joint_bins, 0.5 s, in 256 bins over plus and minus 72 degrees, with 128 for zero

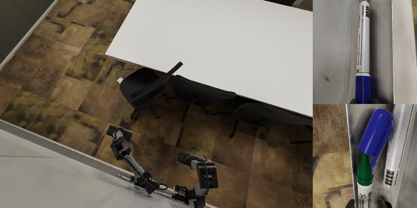R joints 57 120 84 -45 13 -34, 264 21 25, 27 0 -96, 96 -1 27, 25. L joints 21 95 26 -2 51 112, 279 280 18, 48 -64 -59, -81 -6 -58, 17. Camera 92 55 1305, -33 -12 -94, -34 94 0

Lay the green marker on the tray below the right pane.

126 128 128 128 128 128 65 129 123 128 122 129 130 88
